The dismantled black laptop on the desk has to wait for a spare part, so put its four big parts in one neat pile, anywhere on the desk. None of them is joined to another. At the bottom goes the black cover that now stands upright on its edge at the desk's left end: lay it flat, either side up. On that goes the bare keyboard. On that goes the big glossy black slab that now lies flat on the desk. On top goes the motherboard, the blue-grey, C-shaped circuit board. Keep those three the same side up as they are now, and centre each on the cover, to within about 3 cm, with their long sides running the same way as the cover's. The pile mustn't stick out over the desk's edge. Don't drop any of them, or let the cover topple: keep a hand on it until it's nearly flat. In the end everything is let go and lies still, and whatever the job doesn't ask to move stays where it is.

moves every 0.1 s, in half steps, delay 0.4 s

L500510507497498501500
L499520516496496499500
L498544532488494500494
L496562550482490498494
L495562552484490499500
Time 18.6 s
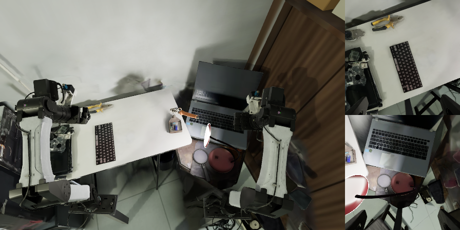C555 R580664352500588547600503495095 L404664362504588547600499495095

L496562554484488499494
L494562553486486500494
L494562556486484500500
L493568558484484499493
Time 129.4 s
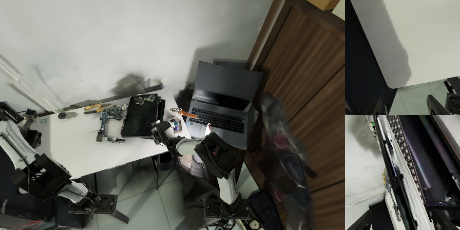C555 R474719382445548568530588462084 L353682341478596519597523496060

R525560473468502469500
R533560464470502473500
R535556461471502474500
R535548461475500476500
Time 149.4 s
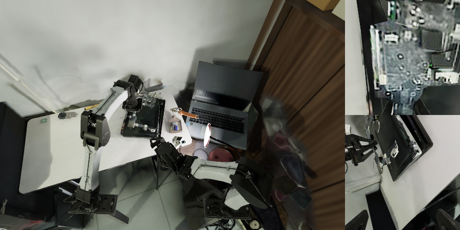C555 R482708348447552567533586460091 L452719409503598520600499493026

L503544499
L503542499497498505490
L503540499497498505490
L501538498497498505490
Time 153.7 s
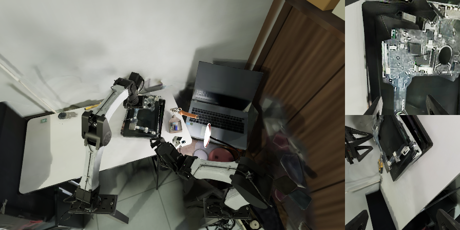C555 R482708348447552567533586460091 L452713409501598521600500494061

L445462457
L447474453
L435476438498506499500
L447468453
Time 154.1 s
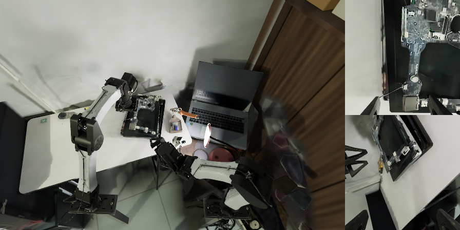C555 R482708348447552567533586460091 L442704398500598519600501496064

L447460456505506496507
L447464449504506498507
L439470436499506497500
L450474448501506496500
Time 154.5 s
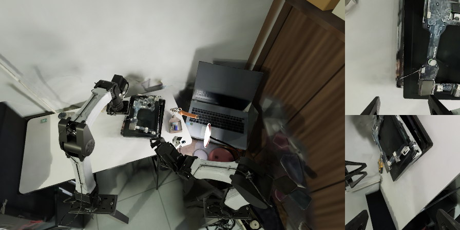C555 R482708348447552567533586460091 L434703392498598517600502497064

L450472448502506497505
L448476440499508497505
L439476432498506496500
L451476444499506497500
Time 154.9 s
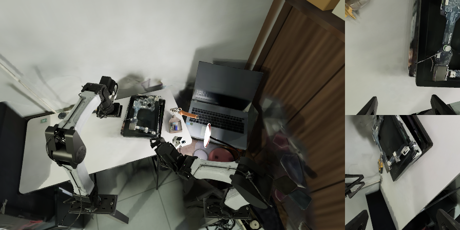C555 R482708348447552567533586460091 L425699385498598519600502497070

L453476441498508496500
L457480438497510498500
L454484434495508497500
L462484442495506497500
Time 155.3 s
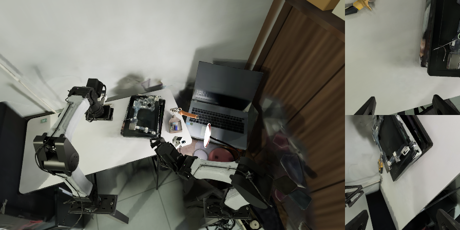C555 R482708348447552567533586460091 L415695379498598521600502498075

L475486448496508495505
L483492453496508495505
L483494456496508495500
L487492461496508495500
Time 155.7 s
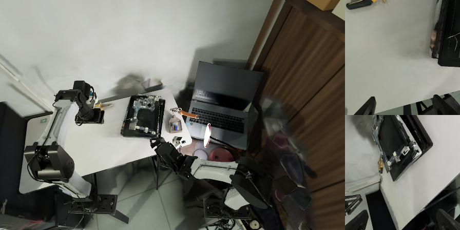C555 R482708348447552567533586460091 L407692372498598521600503498076

L490492465496508495500
L494494465496506495500
L496494466496506495500
L496494466498506496500
